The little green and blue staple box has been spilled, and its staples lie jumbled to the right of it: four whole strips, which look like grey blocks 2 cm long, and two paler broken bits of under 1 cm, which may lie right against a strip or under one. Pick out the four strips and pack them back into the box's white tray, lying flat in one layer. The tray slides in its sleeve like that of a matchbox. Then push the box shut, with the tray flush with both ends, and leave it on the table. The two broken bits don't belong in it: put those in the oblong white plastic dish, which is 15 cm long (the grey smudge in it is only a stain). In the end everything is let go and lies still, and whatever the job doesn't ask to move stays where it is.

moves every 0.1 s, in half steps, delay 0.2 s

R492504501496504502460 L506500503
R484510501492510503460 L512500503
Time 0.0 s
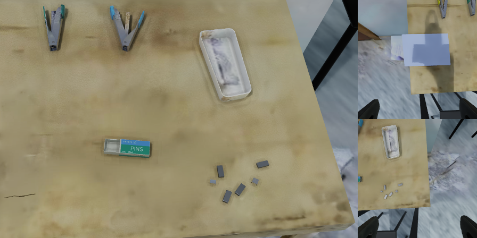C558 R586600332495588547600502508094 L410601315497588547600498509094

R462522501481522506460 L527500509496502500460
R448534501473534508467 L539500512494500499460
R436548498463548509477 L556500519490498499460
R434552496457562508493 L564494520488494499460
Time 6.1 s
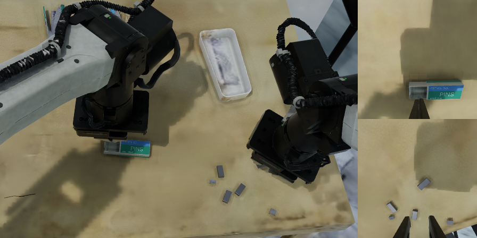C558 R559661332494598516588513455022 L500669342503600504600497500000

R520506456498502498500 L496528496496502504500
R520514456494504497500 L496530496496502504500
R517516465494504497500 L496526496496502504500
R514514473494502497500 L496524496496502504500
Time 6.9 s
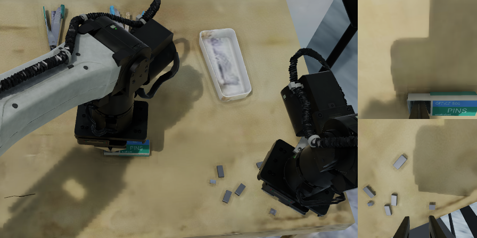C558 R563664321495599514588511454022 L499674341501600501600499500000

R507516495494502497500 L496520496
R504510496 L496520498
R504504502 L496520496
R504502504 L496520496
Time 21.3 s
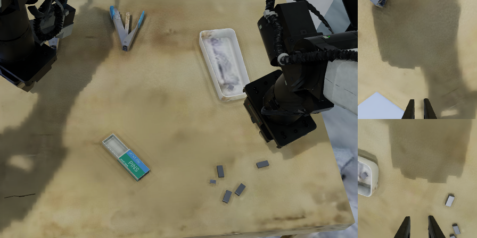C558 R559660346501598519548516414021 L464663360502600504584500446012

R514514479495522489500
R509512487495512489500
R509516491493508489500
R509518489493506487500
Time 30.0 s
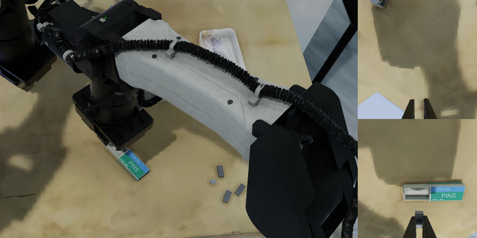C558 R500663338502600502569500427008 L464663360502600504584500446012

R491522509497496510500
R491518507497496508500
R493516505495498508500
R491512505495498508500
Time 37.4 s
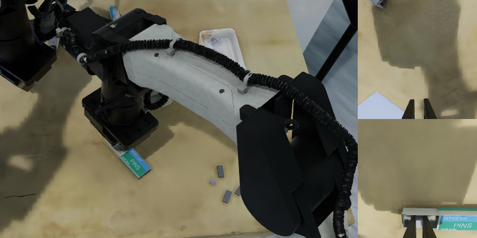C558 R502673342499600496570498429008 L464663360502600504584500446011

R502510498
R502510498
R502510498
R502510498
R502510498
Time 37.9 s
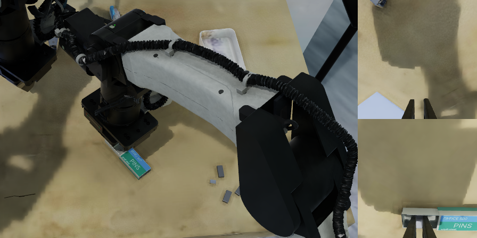C558 R502673342500600497570498429008 L464663360502600504584500446011

R502508498
R502508498
R502508498
R500508498
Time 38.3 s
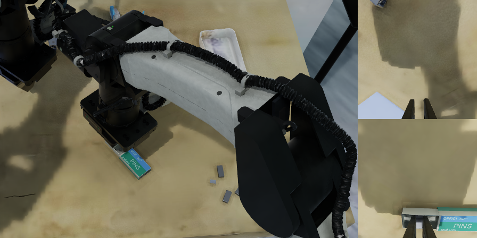C558 R502673342501600498571498429008 L464663360502600504584500446011

R502508498498500500507
R502508498498500500507
R502508498498500500505
R502504498
R502504496
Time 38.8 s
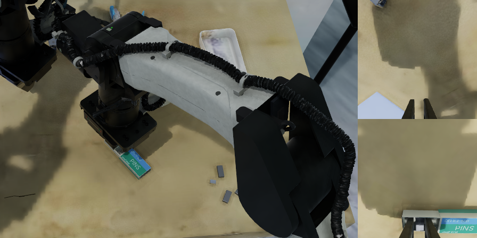C558 R502673342501600498571498429013 L464663360502600504584500446011

R502504496
R500486500500500502500
R498470502503500506500
R495436506509500511500
R491404509516500518500
R491388513518500520500
R489374515522500524500
R489386515520500522487
R491406511516500518487
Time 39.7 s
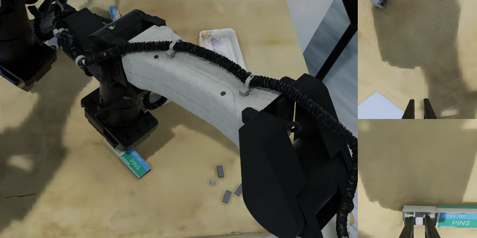C558 R502670342499600500571501429013 L464663360502600504584500446011

R493428509511500513500
R495440508509500511500
R495440508509500511500
R495440508509500511500
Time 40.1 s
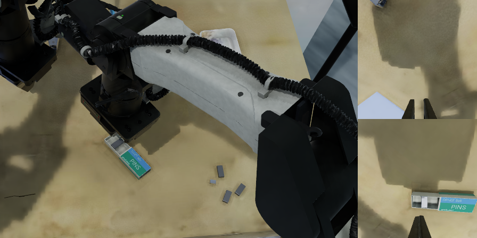C558 R501665343496600504571506429000 L464663360502600504584500446011

R495446506507500511500
R497454506507500509500
R500472504504500504500
R502488500500500502500
R504510498496500498500
R506532497492500495500
R509548495489500491500
R509556493487500491500
R507542495491500493500
R504524498494500495500
R504520498494500497500
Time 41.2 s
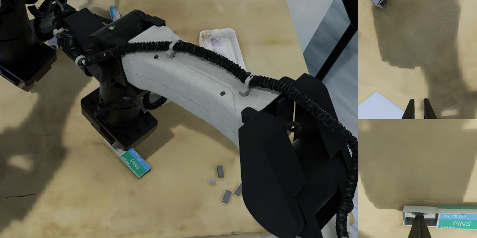C558 R502672342500600499571499429000 L464663360502600504584500446011

R504518498494502497500
R504518498494502497500
R504518498494500497500
R504518498494500497500
R504518496494500497500
R502518496494500497500
R502518496494500497500
R502508498496502498500
R502498500498502500500
R498474504504502504500
R495450508507502509500
R495432510511500513500
R495414510515500515500
R512412503519496516500 L512500495
R528416497521492514500 L523500490502504498500
R557428487523484510519 L554500479506510497489
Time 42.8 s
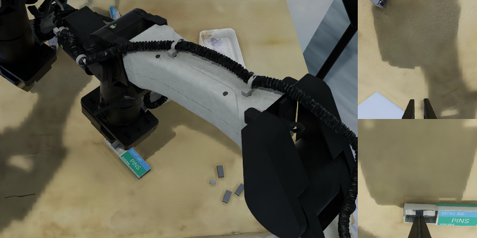C558 R502670342499600500571501430000 L464663360502600504584500446011

R570438484526478506519 L581500465511514495489
R590442484530474505514 L614490456517520489500
R599442489533472507500 L632472460528522484500
R604444487535468507500 L635464470532520481500
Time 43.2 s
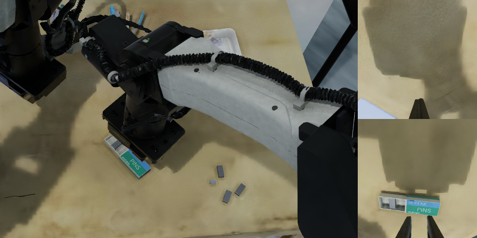C558 R510665336498600504576504435019 L467667357501600501582500443000

R604448487536466505500 L631470474532518481500
R591460490534466503500 L612482480528514480500
R585472492530468501500 L594490482524510484500
R566484498524472500500 L563490494517504486500
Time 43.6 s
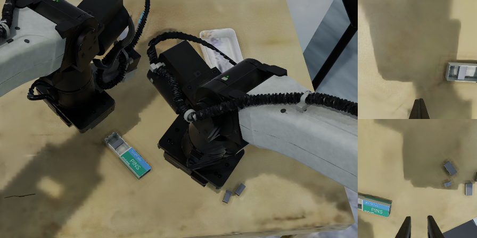C558 R532661327499599514585508448019 L489667347506599510571502430000

R554492501518476500500 L542486506515500487500
R529498509514482499500 L525486510513498489500
R513502511508488501500 L517488508511496491500
R503504514506494501500 L512488505509496493500
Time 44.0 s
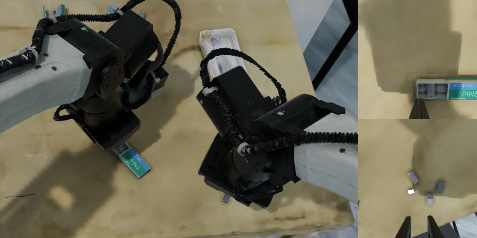C558 R544663323500598519591508460019 L498670344511598514568503427000

R501506516504498500500 L512486503509498493500
R501512512 L512484503509498493500
R503512510502500500500 L512482501507498493500
R501504510 L512480503507498493500
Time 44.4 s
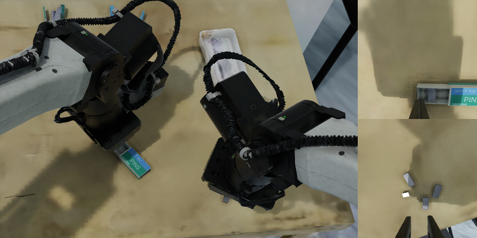C558 R545665323500598518593506464019 L498671345511598515569503427000

R501496512 L512478503507498493500
R501494512506502503500 L512478503507498495500
R501492512 L512478503509498495500
R501492510 L512478503507498495500
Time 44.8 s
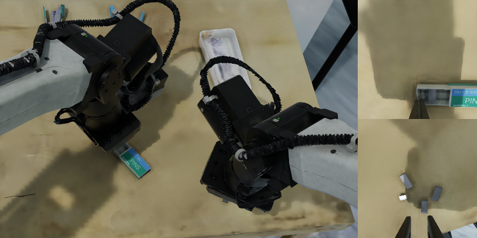C558 R545667323501599517593505464019 L498671345511598515569503427000

R501492510 L512478503507498493500
R501492510 L512478503507498493500
R501492510 L512478503507498493500
R501492510 L512478503507498495500
R501492510 L512478503507498495500
R501494508 L512478503509498495500
R499494506 L512478503507498493500
R500494504 L512478503507498493500
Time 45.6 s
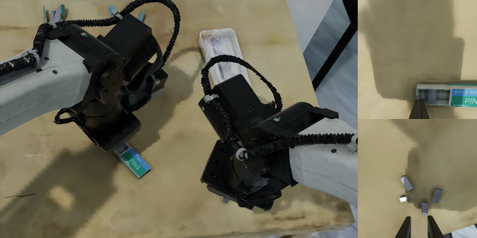C558 R545667324501598518593506464019 L498671345511598515569503427000

R500494504 L512478503507498493500
R500494504 L512478503507498495500
R500494502 L512478503507498495500
R500494502 L512478503507498495500
R500494502 L512478503507498493500
R500494502 L512478503507498493500
R500494502 L512478503507498495500
R500494502 L512478503507498495500
R500494502 L510478503507498495500
R500494504 L512478503507498493500
R500494502 L512478503507498493500
R498494502 L512478503507498495500
R498494502 L510478503507498495500
R498496502 L510478503509498495500
R498498500 L514478503509498493500
R498502500498500500500 L516478503509498493500
R500510498496500498500 L518478504509496491500
R500516498494498497500 L522480502509496491500
R503526494490498495500 L522486502507496493500
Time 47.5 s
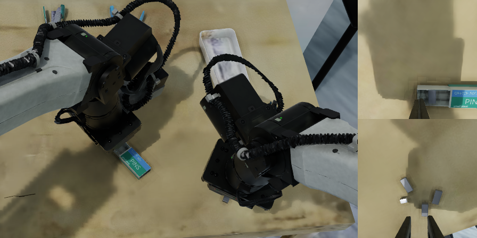C558 R546667324501598519593506463019 L499671345512598516569503427000

R505536492487498493500 L520492500505496492500
R505542488485500491500 L518500498505498494500
R505540488485500491500 L516508497502498496500
R503530490489500493500 L512518495500498498500
